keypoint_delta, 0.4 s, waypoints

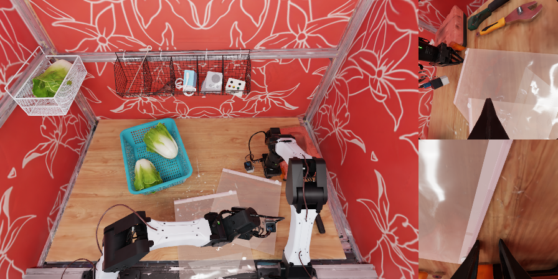R 251 900 499, -2 100 1, -5 -2 100, 32. L 139 831 282, 52 70 49, 4 56 -83, 0. Camera 913, -1 79 61, 100 1 0

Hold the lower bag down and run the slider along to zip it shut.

R492506449499498494501503485 L500500500500500500500500500
